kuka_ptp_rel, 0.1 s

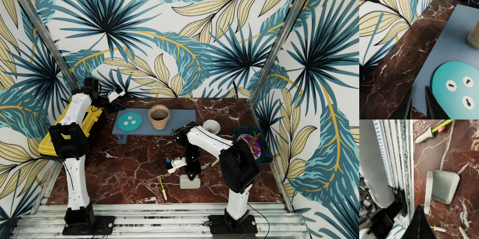R joints 35 105 79 -87 -16 -59, 169 -129 103, -49 -2 -87, 87 2 -49, 0. L joints 5 137 133 -62 43 57, 552 240 157, 35 -65 -67, -88 -47 0, 21. Camera -115 -56 882, 62 -2 -78, -1 -100 2

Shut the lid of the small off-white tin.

R: PTP_REL {A1 1.49, A2 -2.70, A3 -1.84, A4 1.80, A5 1.56, A6 1.93}
L: GRIP(19.6)
